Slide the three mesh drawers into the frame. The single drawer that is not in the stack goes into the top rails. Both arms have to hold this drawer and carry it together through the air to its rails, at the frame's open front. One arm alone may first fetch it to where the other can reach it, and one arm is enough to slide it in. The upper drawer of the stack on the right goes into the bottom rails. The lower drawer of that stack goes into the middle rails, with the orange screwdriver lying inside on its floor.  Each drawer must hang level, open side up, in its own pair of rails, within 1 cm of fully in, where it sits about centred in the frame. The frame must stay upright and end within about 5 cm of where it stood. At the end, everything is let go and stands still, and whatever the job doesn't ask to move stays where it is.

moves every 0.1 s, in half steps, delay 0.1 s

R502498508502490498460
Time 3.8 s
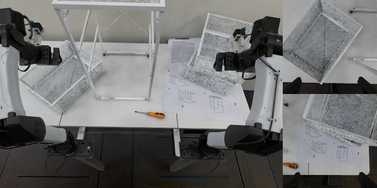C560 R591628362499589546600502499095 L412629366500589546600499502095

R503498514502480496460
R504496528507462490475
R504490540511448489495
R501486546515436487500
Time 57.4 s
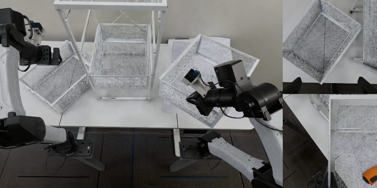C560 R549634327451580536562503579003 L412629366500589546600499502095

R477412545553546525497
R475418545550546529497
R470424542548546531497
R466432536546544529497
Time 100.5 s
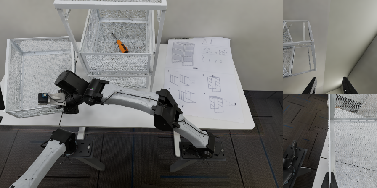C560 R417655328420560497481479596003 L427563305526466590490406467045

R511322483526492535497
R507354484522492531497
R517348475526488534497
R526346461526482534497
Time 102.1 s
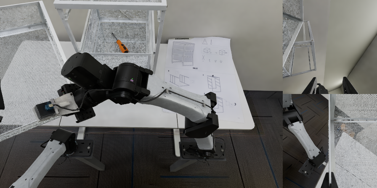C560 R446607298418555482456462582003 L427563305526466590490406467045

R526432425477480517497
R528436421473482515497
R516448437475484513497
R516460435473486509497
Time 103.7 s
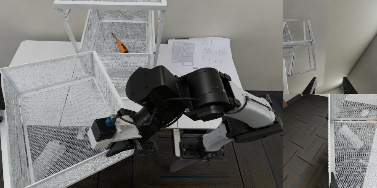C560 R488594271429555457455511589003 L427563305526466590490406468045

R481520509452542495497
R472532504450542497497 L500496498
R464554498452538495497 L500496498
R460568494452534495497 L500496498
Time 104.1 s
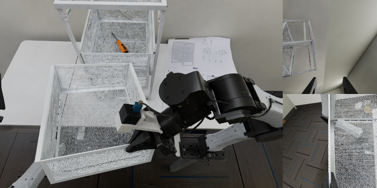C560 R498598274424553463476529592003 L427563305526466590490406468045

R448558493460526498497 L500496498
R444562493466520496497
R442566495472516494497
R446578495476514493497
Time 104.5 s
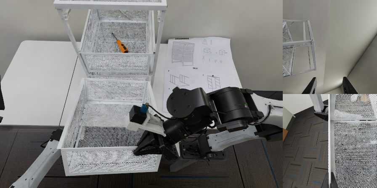C560 R501609274423553465490544589003 L427563305526466590490406468045

R450566493480512493497
R454576497480510491497
R456578500483510489497
R460582502485508489497
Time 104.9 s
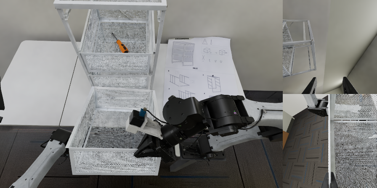C560 R502618274424556466497549587003 L427563305526466590490406468045

R462578500485506489497
R460564500486506491497
R462556498486504493497
R462550496486504493497
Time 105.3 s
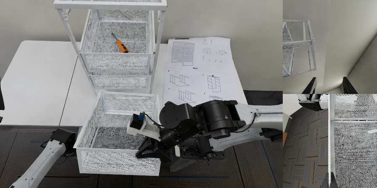C560 R502627275427559467502551586003 L427563305526466590490406468045

R462548498486502495497
R464550496486502493497
R466552496486502491497
R468552494488502491497
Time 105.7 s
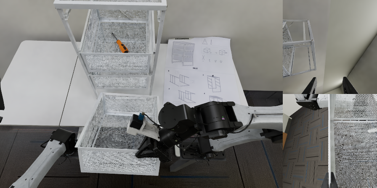C560 R502630276427559467503552586003 L427563305526466590490406467045

R468550496486502491497
R468550496486502491497
R468544496488502491497
R468540494488502493497
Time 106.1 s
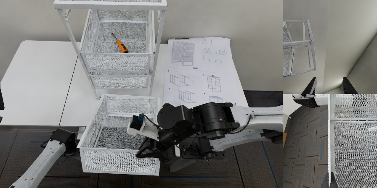C560 R503632276428560467504552585003 L427563305526466590490406467045

R468536492488502493497
R468536492488502493497
R466536492488502493497
R466536494488502493497
R470534494490502493497
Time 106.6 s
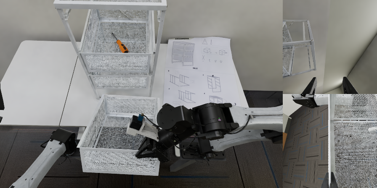C560 R502633276428560466504553585003 L427563305526466590490406467045

R474524495492500494497
R484510497
R494508498
R504508496
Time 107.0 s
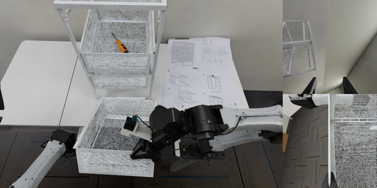C560 R498636276428560465505555583003 L427563305526466590490406467045

R506510496
R506510498
R506510498 L509524513494502502500
R506510498 L519548525488504503500
R506508498 L526572535482506505500
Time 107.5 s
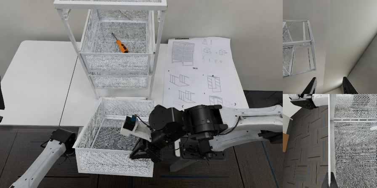C560 R498636276428559465505555583003 L427564306526467591490406469045

R506510498 L530582530480508505500
R506508498 L529582522482508503500
R506508498 L522558509486508499500
R506508498 L523562511484510499500
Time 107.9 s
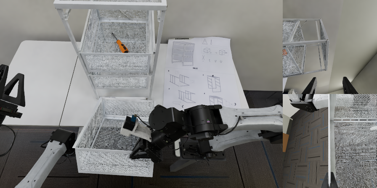C560 R498636276428559465505555583003 L431575313528478594494402479045

R506508498 L525568515484510499500
R506508498 L529586524478510499500
R506508498 L523564513484508497500
R506508498 L523560513484510497500
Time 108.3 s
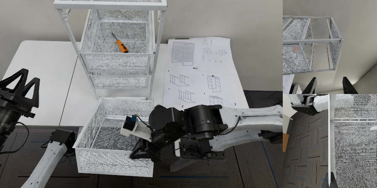C560 R498636276428559465505555583003 L434586318530488594495401489045

R506508498 L523568513484510497500
R506508498 L525584521480510499500
R506508498 L519562513486508497500
R506508498 L519560513486510497500
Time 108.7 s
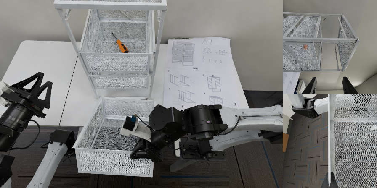C560 R498636276428559465505555583003 L437596323533497594496400498045

R504508498 L521566515484510497500
R504506498 L523582521480510499500
R504506498 L517558513486508497500
R504506498 L519558511488510497500
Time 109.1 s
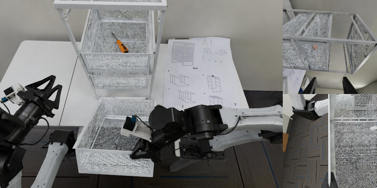C560 R498636276428560465505555583003 L439607327535507593497400508045

R504506498 L519564513486512497500
R504506498 L521582521482512499500
R504506500 L515558513488510499500
R502504500 L515554511490510499500
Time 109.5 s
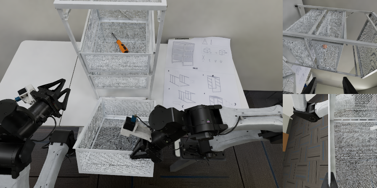C560 R498636276428560465505555583003 L441619331539516591497402519045

R502504500 L515558511492512500500
R502504500 L517578519486512501500
R502504500 L513558513490510499500
R502504500 L511554511492510500500
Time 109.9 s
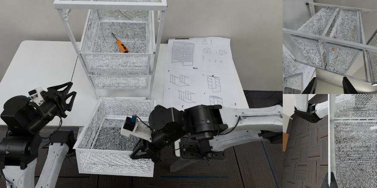C560 R498636276428560465505555583003 L443630335542525587498404528045

R502504500 L511556513492510500500
R502504500 L513578517486512499500
R502504500 L514556509490512499500
R502504500 L516556507492514498500
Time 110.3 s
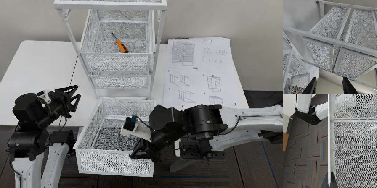C560 R498636276428560465505555583003 L444641338544532584499407536045

R502504500 L514560509490514497500
R502504500 L513584513484514497500
R502504500 L514560507490514497500
L516560505490514495500
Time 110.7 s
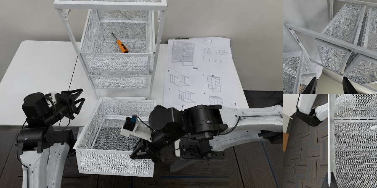C560 R498636276428560465505555583003 L445651340548538579500410543045

L514558503490514495500
L514566503488514495500
L512560501488512495500
L512540501492510496500
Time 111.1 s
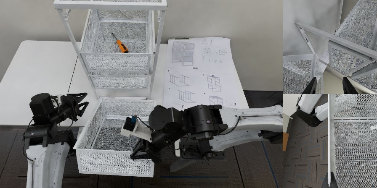C560 R498636276428560464505555583003 L446661341553542574501413549045

L512532499494510496500
L510528497496510496500
L510528497494508496500
L510526495494508496500
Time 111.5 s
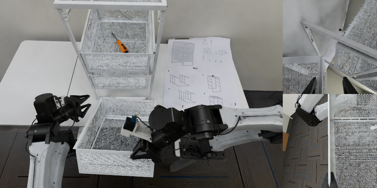C560 R498636276428560464505555583003 L447666341556544570502414552045

L510524495494508496500
L510524495494506496500
L510526495494506496500
L508524494494506496500
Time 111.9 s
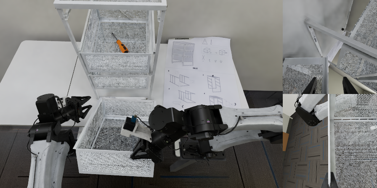C560 R498636276428560464505555583003 L448669341557545568503416553045

L508516494496506496500
L508510494496504496500
L508508494
L506508494
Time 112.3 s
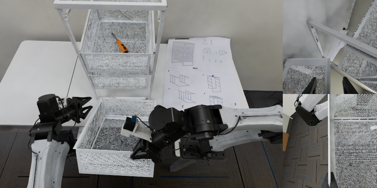C560 R498636276428560464505555583003 L448671341558546567503416554045

L504510494
L504508494
L504504496
L502500496
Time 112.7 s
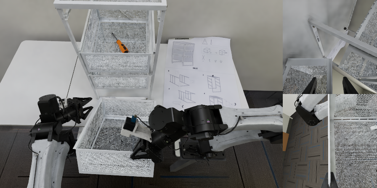C560 R498636276428560464505555583003 L449672341559546566503417555045

hold
hold
hold
hold
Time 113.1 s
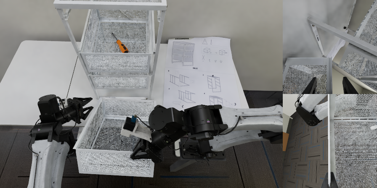C560 R498636276428560464505555583003 L449672341560545566503416555045

hold
hold
hold
hold
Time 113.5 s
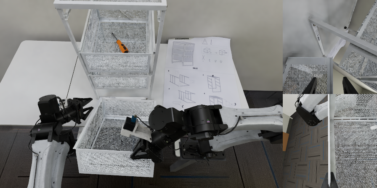C560 R498636276428560464505555583003 L449672340560546566503417555045

hold
L506500500
L512498501
L514500501502500502500
L510502507502494502500
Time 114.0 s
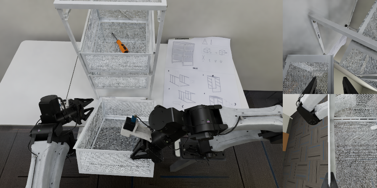C560 R498636276428560464505555583003 L451672339562545564504417555045

L505502510504490502500
L505500512504490502500
L503498514504488502500
L503496516504488502500
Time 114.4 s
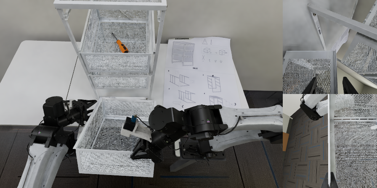C560 R498636276428560464505555583003 L455672338563545563505417555045

L503496516504488502500
L503496518504488502500
L505496518504488500500
L500500500500500500500
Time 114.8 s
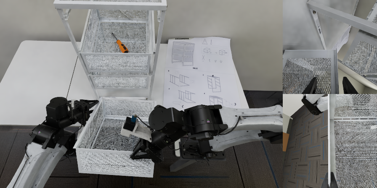C560 R498636276428560464506556583003 L456672338562546564505417555045

L500500500500500500500
hold
L504498498
hold
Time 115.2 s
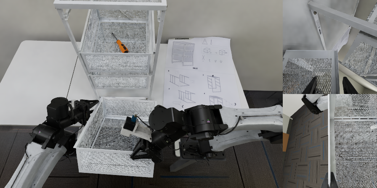C560 R498636276428560465506556583003 L457673338561547564505417556045

hold
hold
L500498502502500500460
L500498502502500500460
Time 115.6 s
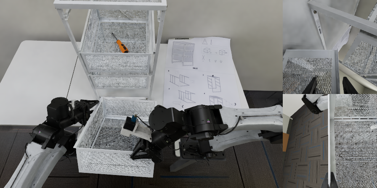C560 R498636276428560465506556583003 L457673338562547563505417556045

L500500500500500502476
L499520490490502503500
L499520490492502506500
L499520490492504506500
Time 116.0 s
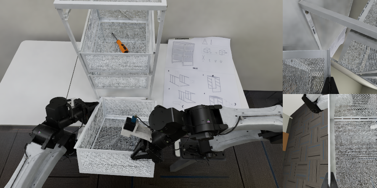C560 R499637276429561464505555583003 L457670339561543566502415552003

L499520490492504506498
L499520490492504506498
L501520488492504506498
L501520488492504506498
L501520490492504506498
L499520490492504506498
L499520490492504506498
L499518490492504506498
L501520488492504506498
R498498500500502502540 L501520488492504506498
R498498500500502502540 L501520490492504506498
R498494500504498504528 L498520492492502504498
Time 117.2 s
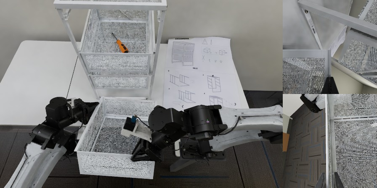C560 R499638276430562464509557581029 L457670339562543566504414551003

R496486500508496508500 L496520492490498501498
R496486500507494510500 L498518494490500501498
R496486500507494510500 L498518494490500501498
R496486502508496508500 L498518494490500501498
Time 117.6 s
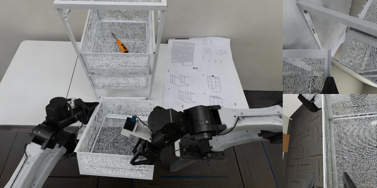C560 R499638276430562464510558581044 L457670339562543566505414551003

R496486500506496508500 L500516492490500501498
R509464515506498508500 L500516492490500501498
R525444527504500508500 L498516494492500502498
R552418541515502511500 L498516494492498502498
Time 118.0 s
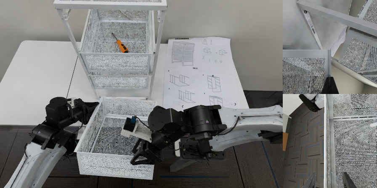C560 R499637277429562465507555583044 L457670339562543566505414551003

R578410546525502511500 L498516494492498502498
R588436535538498508500 L498516494492498502498
R586470531546500503500 L496516496492498502498
R575510524552500497500 L496516496492498502498
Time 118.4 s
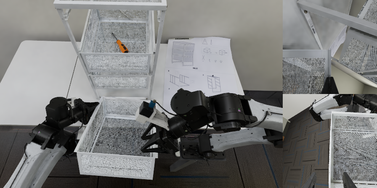C560 R508621283421556474502545589044 L457670339562543566505414551003

R563528520554500495500 L498514496492500502498
R553532521556500499500 L498514496492500500498
R547538527558502501500 L498514496492500500498
R540546532558504501500 L498514494494500500498
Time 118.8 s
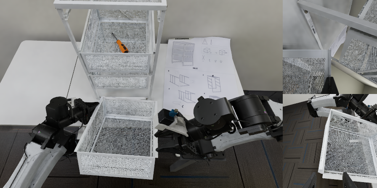C560 R518620283420557485496521598044 L457670339562543566505414551003

R534546536558506501500 L500514494494500500498
R528546538560506503500 L500514494494500500498
R524546539560506505500 L498514494494500500498
R522544541560506507500 L498514496494500500498
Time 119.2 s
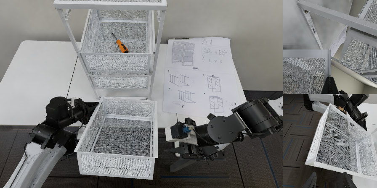C560 R523626285417556497491493599044 L457670339562543566505414551003

R520540541560508509500 L498514494494500500498
R514536539559508511500 L500514494494500500498
R512536539559508513500 L500514494494500500498
R508532538559510515500 L498514494494500500498
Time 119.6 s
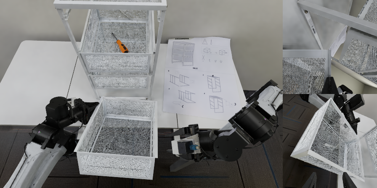C560 R526632287414551508489466593044 L457670339562543566505414551003

R506528534559508517500 L498514496494498500498
R502522528559510519500 L498514494494500502498
R501518526555510519500 L498514494494500502498
R499508524541512516500 L498514496494498500498
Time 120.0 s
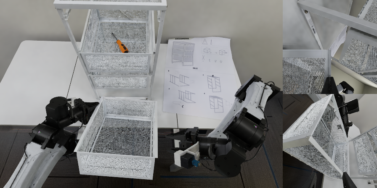C560 R527638288411542519489440579044 L457670339562543566505414551003

R499504520535512516500 L498514494494500500498
R497504512533510518500 L498514496494500500498
R498510506537508516500 L498514496494500500498
R498512504539508516500 L500514494494500502498
